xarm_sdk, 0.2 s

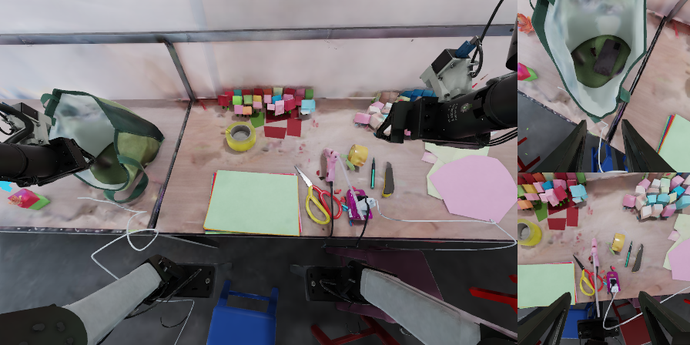R 284 -290 296, 45 -3 -89, -9 -100 -1, 92. L 251 437 225, 49 25 -84, 46 -89 1, 46. Camera 56 -1 556, 47 2 -88, 2 -100 -1
right.set_servo_cartesian([284.3, -289.7, 296.5, -179.5, -26.5, -5.2])
right.set_gripper_position(848)
left.set_servo_cartesian([250.5, 436.6, 225.4, 179.6, -33.0, 27.8])
left.set_gripper_position(427)

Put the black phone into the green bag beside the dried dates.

right.set_servo_cartesian([284.2, -289.6, 296.5, -179.5, -26.6, -5.2])
right.set_gripper_position(850)
left.set_servo_cartesian([243.8, 425.1, 252.6, 179.6, -31.4, 34.9])
left.set_gripper_position(421)
